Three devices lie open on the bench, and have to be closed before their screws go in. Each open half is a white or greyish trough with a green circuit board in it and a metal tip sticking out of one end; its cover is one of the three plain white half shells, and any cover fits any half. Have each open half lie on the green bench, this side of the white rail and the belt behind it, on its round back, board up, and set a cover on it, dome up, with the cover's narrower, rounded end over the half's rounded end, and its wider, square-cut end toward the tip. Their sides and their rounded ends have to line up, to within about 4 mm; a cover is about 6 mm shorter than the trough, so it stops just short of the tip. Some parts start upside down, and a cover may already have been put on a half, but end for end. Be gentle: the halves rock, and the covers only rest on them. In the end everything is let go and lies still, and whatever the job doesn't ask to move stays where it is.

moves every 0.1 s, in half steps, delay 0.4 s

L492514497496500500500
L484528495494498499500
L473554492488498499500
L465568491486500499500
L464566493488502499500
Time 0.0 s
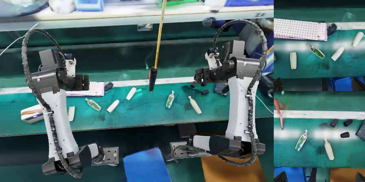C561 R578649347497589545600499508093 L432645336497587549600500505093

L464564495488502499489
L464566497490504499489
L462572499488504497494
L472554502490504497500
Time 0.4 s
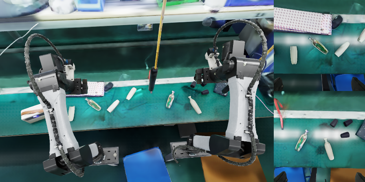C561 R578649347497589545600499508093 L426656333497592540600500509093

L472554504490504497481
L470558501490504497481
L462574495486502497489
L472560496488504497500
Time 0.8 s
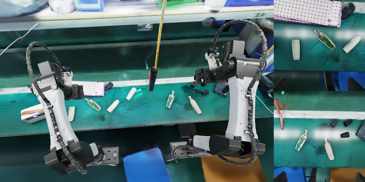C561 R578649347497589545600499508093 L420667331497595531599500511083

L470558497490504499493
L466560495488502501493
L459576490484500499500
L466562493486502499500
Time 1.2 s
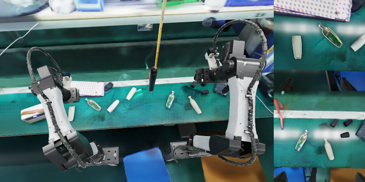C561 R578649347497589545600499508093 L415677330499597524599498511065

L464562493486502501500
L462562493488502501500
L457576486484500501500
L467562487486500499500
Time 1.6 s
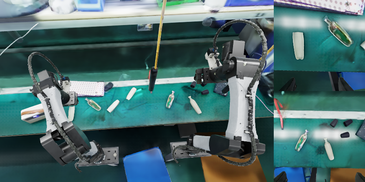C561 R578649347497589545600499508093 L410687329500599517599498512059

L471554489486502499500
L475546492488502501500
L475550490488502499500
L477546488488500499500
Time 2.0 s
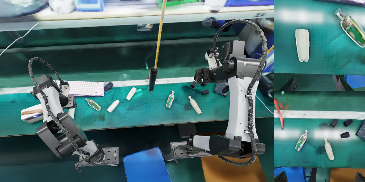C561 R578649347497589545600499508093 L405697327501600510599498513059

L481540486488500499500
L487530489490502499500
L491526489492502497500
L493524487492502497500
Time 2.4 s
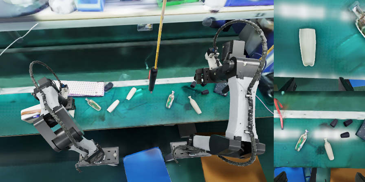C561 R578649347497589545600499508093 L401703327500600505599499514059

L495524486492500495500
L495526486490500495500
L495526486490500495500
L497522486492500495500
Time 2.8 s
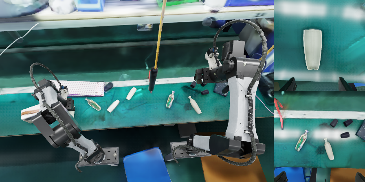C561 R578649347497589545600499508093 L398707327500600503599500514059

L501514488494502497500
L503510488
L505508488494502497500
L507508489494502496500
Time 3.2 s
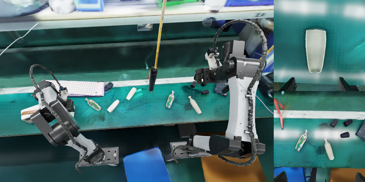C561 R578649347497589545600499508093 L397710326500600500599500514059

L507508489494502496500
L507506491496500496500
L505506492
L503504494
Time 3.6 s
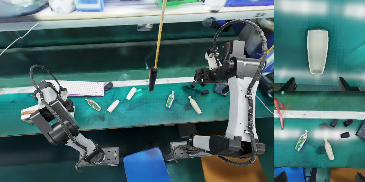C561 R578649347497589545600499508093 L397710326500600500599500514059

L502502496
hold
hold
hold
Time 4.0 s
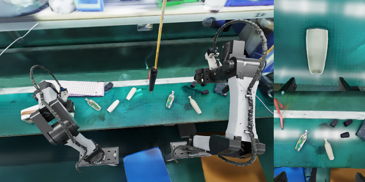C561 R578649347497589545600499508093 L397710326500600500599500513059

L502510496498502498500
L500520496
L499536494500504500500
L496540498502506502500
L492538501504506504500
L487524509506506504500
L485518513506504504500
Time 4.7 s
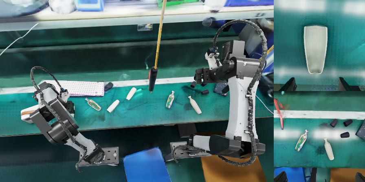C561 R578649347497589545600499508093 L398713324502600497599498513059

L487516513506502504500
L491518511506502504500
L493520509504500504500
L491514509504500504500
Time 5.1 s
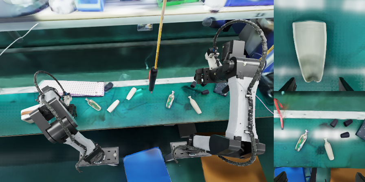C561 R578649347497589545600499508093 L398718322503600496599497511059

L491512511506500504500
L491514509506500504500
L493510509504500504495
L493506509504500502495
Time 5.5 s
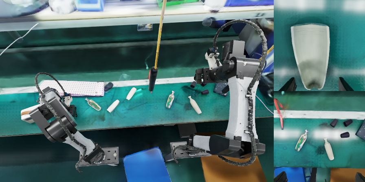C561 R578649347497589545600499508093 L398721323503600497599498510059

L491502509504500502494
L493500509504500502494
L493500509504500502494
L493500509504500502494
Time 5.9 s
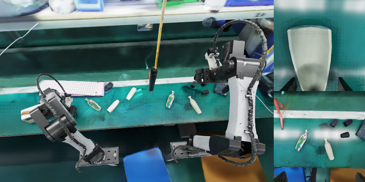C561 R578649347497589545600499508093 L398723323502600497599498510055

L493500507504500502495
L495498508
L497498506
hold
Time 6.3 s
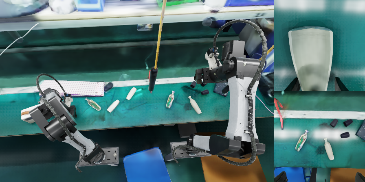C561 R578649347497589545600499508093 L397723323502600498599498510047

hold
L500498502500500500495
L500498502500500500495
L500498502500500500494
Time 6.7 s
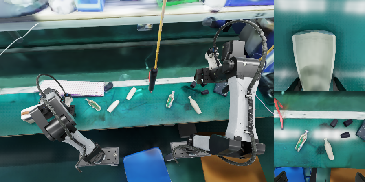C561 R578649347497589545600499508093 L397723324501600498599499510044

L500498502500500500494
L500498502500500500494
L500498502500500500494
L500498502500500500494
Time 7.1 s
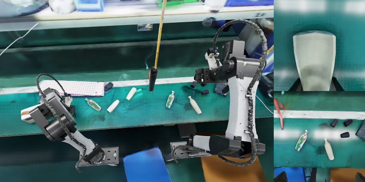C561 R578649347497589545600499508093 L397723324501600499599499510039

L500500500500500500494
L500500500500500500495
L500500500500500500495
R492504497501500506500 L502492500500500500507
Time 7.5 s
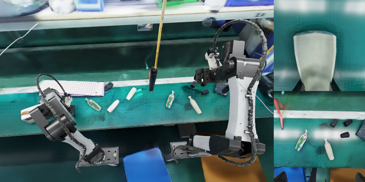C561 R578649347497589545600499508093 L397723324501600499599499510032

R484506495503502510500 L502482500
R463514487506504525500 L507462511508496499500
R445516481511504537500 L514442521516492497500
R438512479512504545500 L528436543526486496500
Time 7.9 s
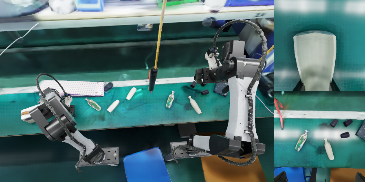C561 R578649347497589545600499508093 L397723324501600499599499510032

R435508484512504547500 L539434562532484497500
R438504493512504545500 L546446570532484497500
R438506493510502545500 L552458575533482493500
R439506491510502545500 L554462577535480489500
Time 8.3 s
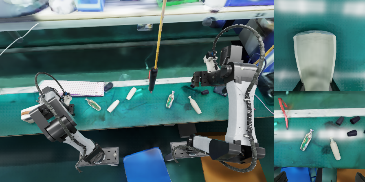C561 R574653343488588546599510506093 L398718326502600503599498513032

R441504491510500543500 L554466577537480489500
R439502489508500545488 L560470575539482485500
R437502491508498547488 L566476572540482481500
R441502491506496545493 L561480565538484481500
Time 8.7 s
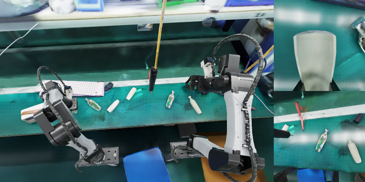C561 R566656341473582550596529504093 L406713336505599516598492518032

R439502489506494545485 L564478568538484479500
R435500488506494547485 L566476570540484479500
R439498489506494545492 L563474564538486481500
R439496487504492545491 L567468558538488477500
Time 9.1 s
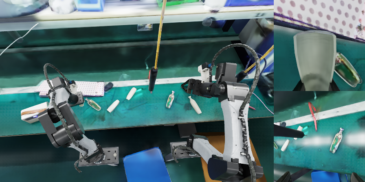C561 R559660338459575552588547502082 L416711345511594531595481523032

R439494489504492547491 L571462556538490473500
R441496487504492543495 L568462550534494473500
R441496485502490544500 L574460544535496471500
R439494485502490546500 L579458541535498467500
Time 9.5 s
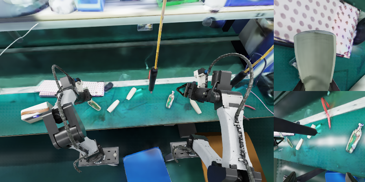C561 R551663336445566552578563503064 L426711353518588543591468525032

R445492487502490542500 L577460535533498469500
R443494485500488544500 L581454535533500467500
R441490487500488544500 L583448535533500465500
R447490487500488542500 L576450531531502469500
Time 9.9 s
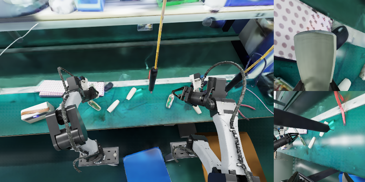C561 R544666333433554550564576504059 L437709358529580553585453523032

R445490485500486542500 L579444521529506466500
R445488485500486544500 L579438513527508464500
R447488485501484540500 L576438504525508466500
R447486485501484540500 L579436497523512466500
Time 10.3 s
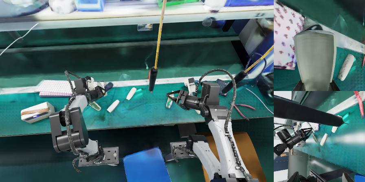C561 R536669330422542545549587503059 L450706360542569559576438519032

R447480487501484540500 L581434489521514464500
R449480486501484538500 L577436487519514465500
R449480484501484538500 L580434481517516463500
R451478486503484538500 L580434479517518463500
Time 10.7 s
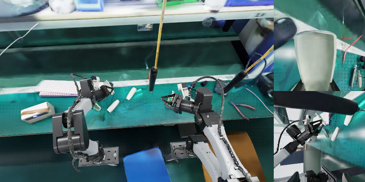C561 R528673328413529540532595501059 L462702360554558561565425512032

R455480486503486536500 L574436478517518465500
R465474491505490531500 L573436470515520465500
R472462494510492527500 L572434460513522465500
R480460496512496523500 L564436459513522469500
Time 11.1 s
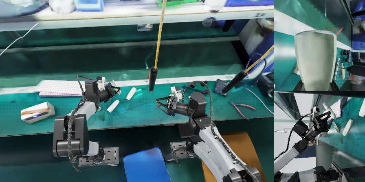C561 R520675325406516532516599498059 L474696357567546558552415507032

R488464497513498517500 L563436449513524469500
R496472498511500511500 L561438443511526469500
R500478500511500507500 L557442441509526471500
R500486500508500505500 L558440437507530470500
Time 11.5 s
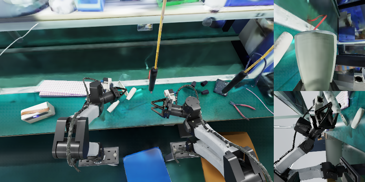C561 R515677323404507525505600494059 L485691352579534551539408503032

R500490500506500503500 L558440433507530470500
R500494498 L552444434506528472500
L548448426506530474500
L543446421506532474500
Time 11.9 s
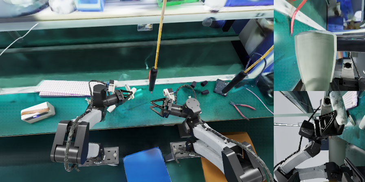C561 R514674323403502525501600497059 L493686344588524541526403501032

L539448423506530476500
L530452426506530480500
L524456436508526483500
L517462441507522485500
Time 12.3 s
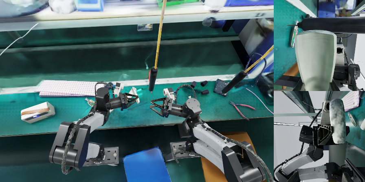C561 R514673323403501525501600498059 L502682334595515527514401503032

L515468447507518487500
L512472455507516489500
L509472465511512491500
L507474468511510491500
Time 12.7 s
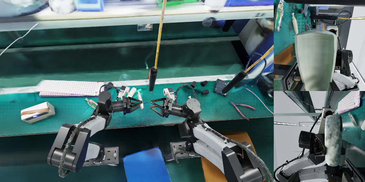C561 R514673323403501525500600499059 L506678325599507514507400504032

L505478468511510493500
L505480468511510493500
L505480468511510493500
L505480470511508493500
